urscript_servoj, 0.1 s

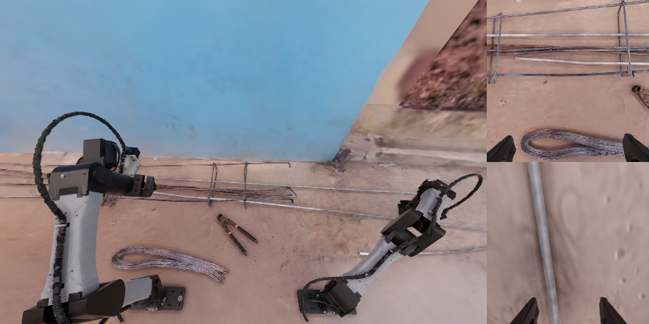R joints -52 148 141 -76 9 48, 304 -737 35, -5 -19 -98, -98 18 1, 56. L joints 12 78 103 -86 5 12, 277 351 300, 48 1 -88, -2 -100 -2, 93. Camera -53 12 828, 65 -1 -76, 2 -100 2
servoj([-0.9017, 2.5881, 2.4605, -1.3202, 0.1543, 0.8391]) # right
rq_move(103) # right
servoj([0.2039, 1.3693, 1.7980, -1.5047, 0.0877, 0.2061]) # left
rq_move(0) # left

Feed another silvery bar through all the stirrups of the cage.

servoj([-0.8948, 2.5932, 2.4385, -1.2738, 0.0937, 0.8011]) # right
